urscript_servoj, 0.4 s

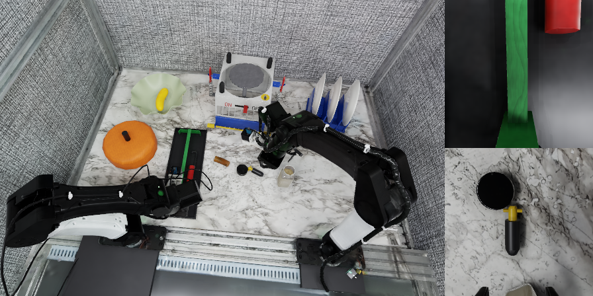R joints 35 95 70 -54 -7 -29, 264 -97 103, 8 19 -98, 90 -44 -1, 40. L joints -64 60 24 -47 -16 -64, 109 188 32, 31 1 -95, 0 -100 -1, 20. Camera -161 22 871, 51 3 -86, 9 -100 1
servoj([0.6195, 1.6660, 1.2133, -0.9449, -0.1146, -0.5003]) # right
rq_move(148) # right
servoj([-1.1204, 1.0420, 0.4202, -0.8128, -0.2873, -1.1117]) # left
rq_move(202) # left

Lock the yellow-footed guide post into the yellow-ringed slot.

servoj([0.6407, 1.6850, 1.1673, -0.8752, -0.1019, -0.5120]) # right
rq_move(147) # right
rq_move(255) # left
